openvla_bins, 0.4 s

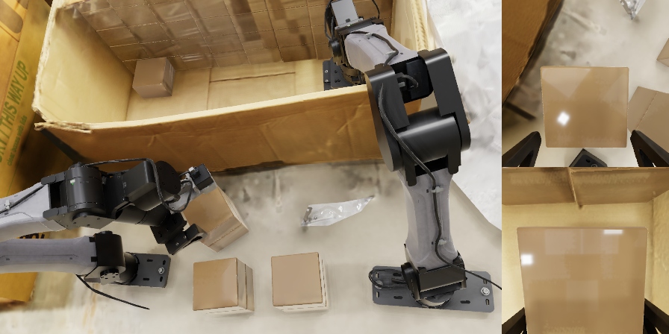R 237 -189 924, 28 7 96, 96 -2 -28, 91. L -115 93 801, 51 19 84, 48 74 -47, 92. Camera 853, -25 -39 -88

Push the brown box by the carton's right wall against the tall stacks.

128 141 115 128 128 128 255 128 128 128 128 128 128 254
